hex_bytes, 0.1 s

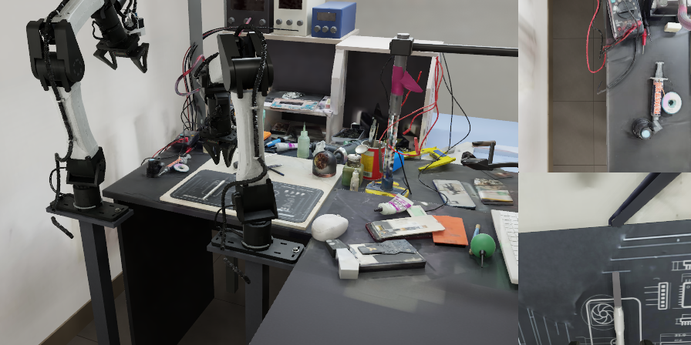R -98 547 1300, 3 99 11, 89 3 -45, 32. L -359 317 1428, 17 89 43, 92 1 -39, 94. Camera 619, 0 41 91, 100 0 0

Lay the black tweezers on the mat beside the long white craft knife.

88181A7D47EF7F28D5A7D800800800800800800000
